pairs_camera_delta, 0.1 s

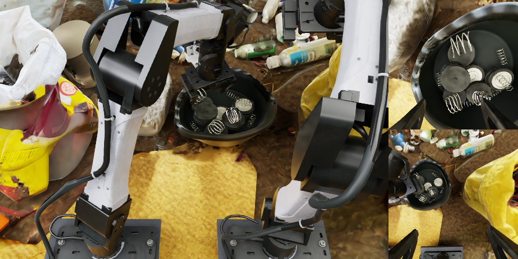R 215 -167 632, 0 18 98, 100 -1 0, 92. L 30 -87 878, -6 50 86, 90 -35 26, 74. Camera 754, 1 -62 -79

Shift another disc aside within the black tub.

R: position x=+0 y=+0 z=+0 rotation rx=+0.1 ry=+0.0 rz=+0.0 | L: position x=+3 y=+4 z=+9 rotation rx=+0.5 ry=-1.7 rz=+0.7 grip=+1
